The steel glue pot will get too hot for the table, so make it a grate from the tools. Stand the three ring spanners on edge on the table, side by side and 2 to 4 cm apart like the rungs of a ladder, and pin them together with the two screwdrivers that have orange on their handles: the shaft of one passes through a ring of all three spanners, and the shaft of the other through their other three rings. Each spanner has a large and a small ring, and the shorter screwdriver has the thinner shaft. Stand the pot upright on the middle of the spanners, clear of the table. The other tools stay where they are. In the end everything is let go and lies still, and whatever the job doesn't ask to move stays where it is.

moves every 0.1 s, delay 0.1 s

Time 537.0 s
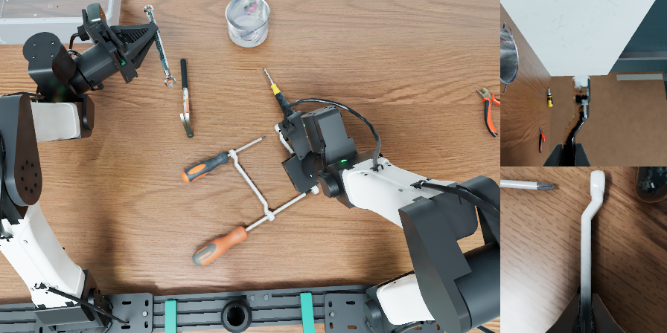C570 R520709331471586541583501555008 L457663377579499561499400500008

R495501496
R495501495
R496501494
R497501492
R498501492
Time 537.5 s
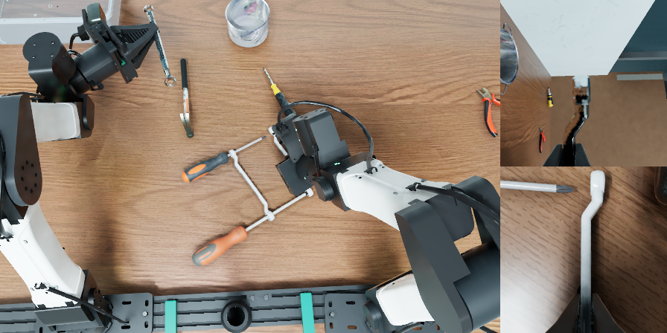C570 R518709330471586541583502556008 L457663377579499561499400500008

R500502493
R503504493
R503505493
R504505493
R503505493
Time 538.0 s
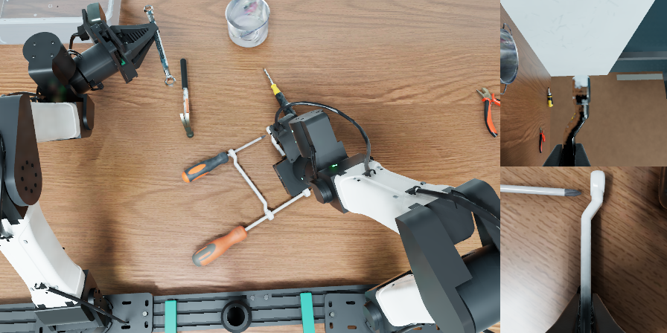C570 R517708330471586542583502555008 L457663377579499561499400500008

R503504494
R502502497
R501501498
hold
hold
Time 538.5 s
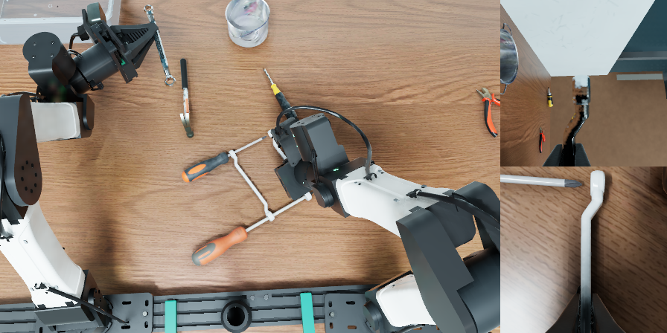C570 R517709328471586541584502555008 L457663377579499561499400500008

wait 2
R492501495
R484502491500498500492
R486502492
R488502492
R489502492499500500492
R487502491
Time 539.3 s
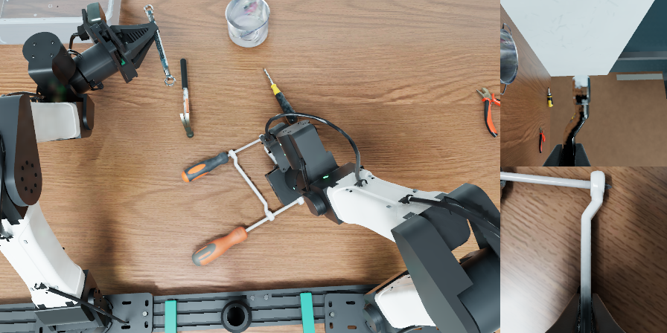C570 R512709326471586542582500557008 L457663377579499561499400500008

R491502493
R493501495499500501492
R495501496
R494501495
R493501495500500500492
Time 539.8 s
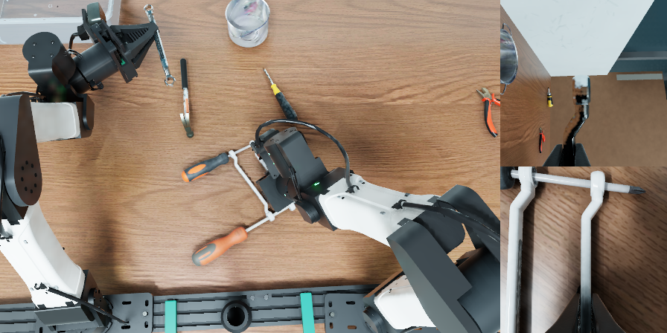C570 R508709323469586541581502558008 L457663377579499561499400500008

R493501495
R494501496500500500492
R497501498
hold
hold
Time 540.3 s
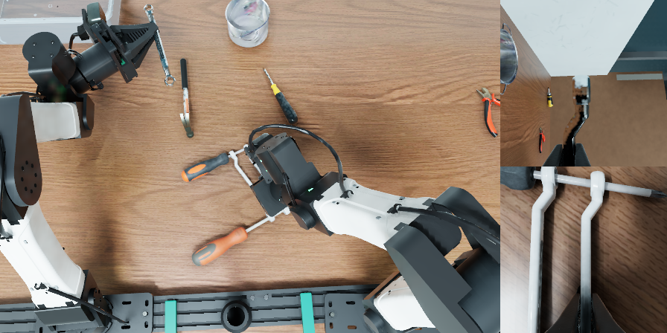C570 R506709321469586540581502559008 L457663377579499561499400500008

hold
R500501501500500500518
R500501501500500500518
R501501500500500500514
R501502499
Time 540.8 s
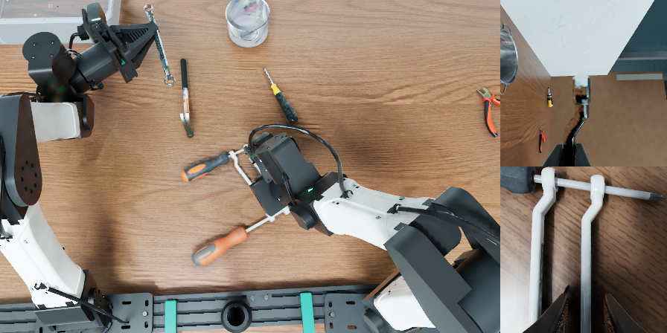C570 R506709321468585541581502559025 L457663377579499561499400500008

R501502499
hold
R500486501
R500470501499500501500
R491448512497500508500
R479432526498501516500
R472436533495501522500
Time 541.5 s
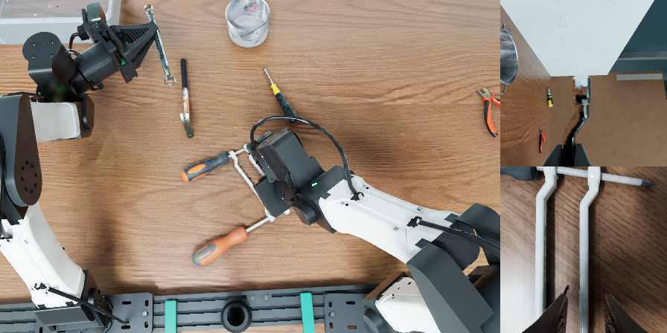C570 R507702320470588536582504558025 L457663377579499561499400500008

R471448530492501525500
R471462527489501526500
R471472523486500526500
R472477521485499526500
R472476522485499527500
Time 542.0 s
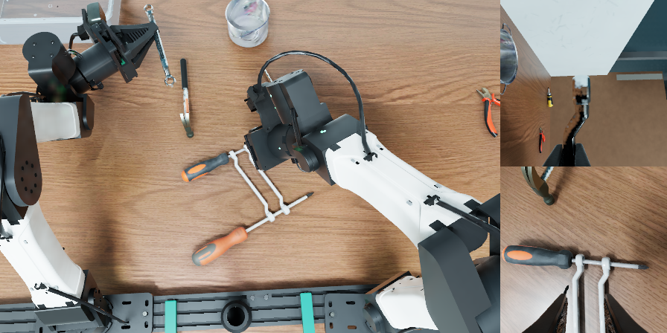C570 R498687333449580530579531552025 L457663377579499561499400500008

R472475523485499527500
R471474525486500528500
R471472525486500528500
R473473524486500528500
R474473524485500527500
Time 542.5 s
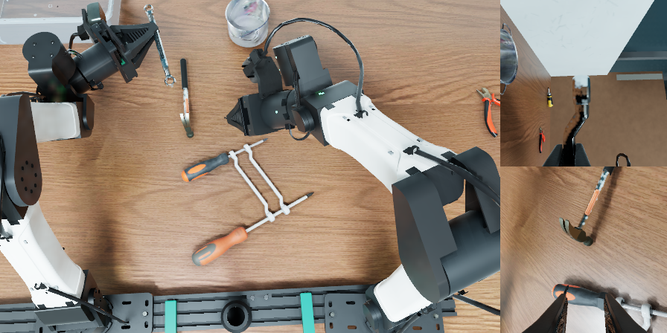C570 R488682342427566520567561542025 L457663377579499561499400500008

R475473524485500527500
R476472524484500527500
R478473524483500527500
R480474523482499526500
R481476522481499525500
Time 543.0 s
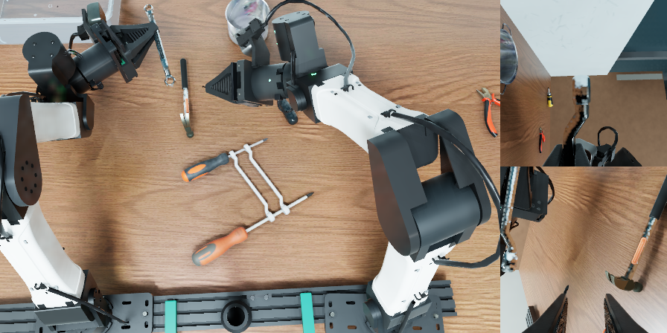C570 R478675353410542515544584531025 L457663377579499561499400500008

R482477522481499524500
R484479520480499522500
R489486514482498516500
R492489512483498513500
R492489512486498512500
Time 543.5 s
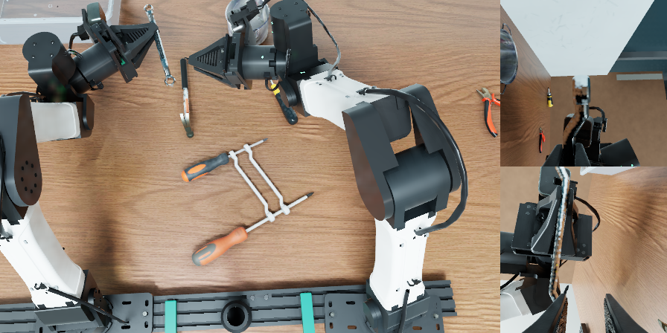C570 R471668361402517512519597517025 L457663377579499561499400500008

R492489513488498511500
R493492511488498509500
R495494510490498507500
R496494509492498506500
R495493509494498506500
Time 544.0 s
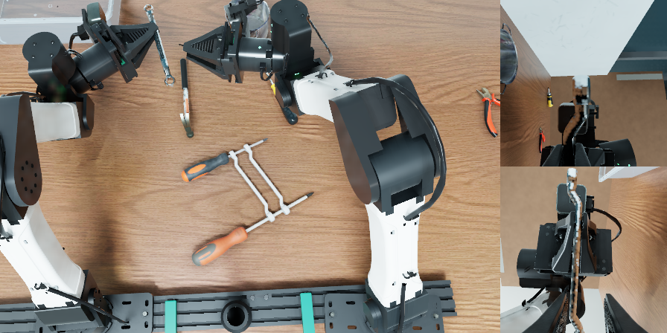C570 R468665365401505512506600506025 L457663377579499561499400500008

R494493509494498506500
R494494509494498506500
R495497506495498504500
R496498504497498502500
R497498503
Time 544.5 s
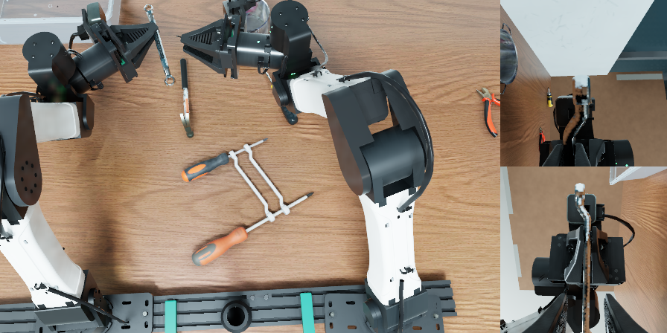C570 R467664368401499512499600500025 L457663377579499561499400500008

R497497503
R497497502
R497497502
R497498501
R498499500
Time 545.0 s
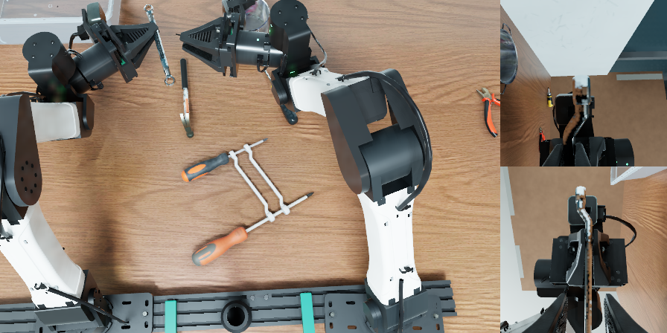C570 R466663368401499512498600499025 L457663377579499561499400500008

hold
hold
hold
hold
hold
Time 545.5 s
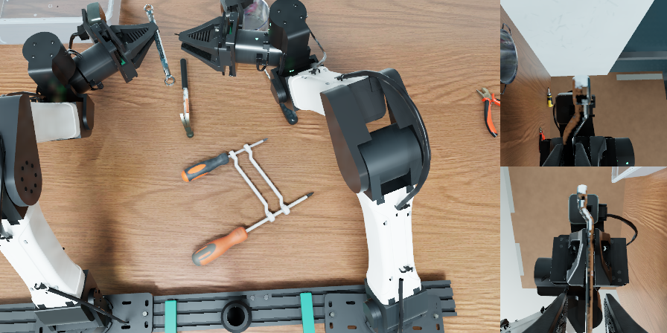C570 R466663368401498511498600500025 L457663377579499561499400500008

hold
R491501501
R484501501499500500500
R480503501
R487503501
R491504505497503499500
R493503507497503499500
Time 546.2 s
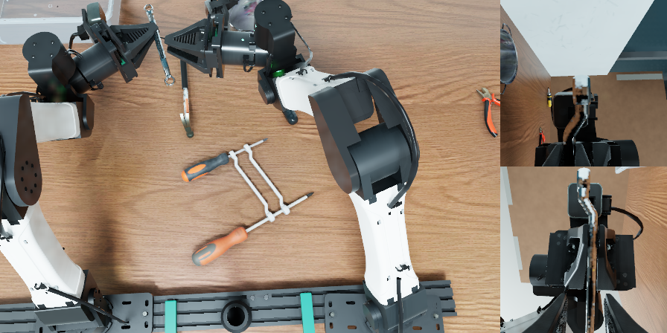C570 R460663367400498507498600501025 L457663377579499561499400500008

R492502507498503500500
R494502506498503500500
R494503505498503499500
R494502506498504499500
R492501506498504500500
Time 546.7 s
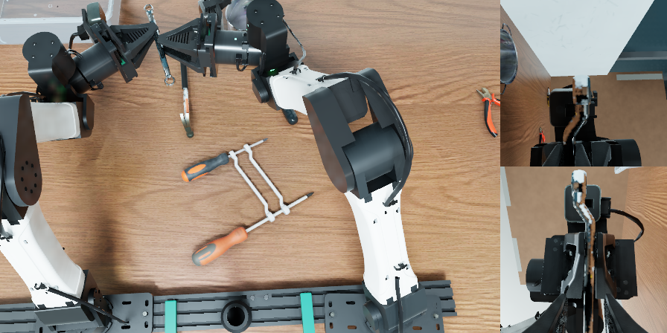C570 R457663367400498507498600500025 L457663377579499561499400500008

R493502506499503500500
R496503506498503499500
R500502506498503499500
R501501506499503500500
R501501505499503500500
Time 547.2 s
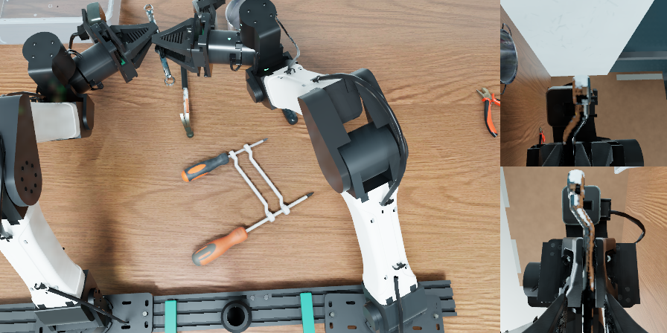C570 R454663367400498507498600500025 L457663377579499561499400500008

R501501505499503500500
R501501504499503500500
R501501503
R501501502
hold
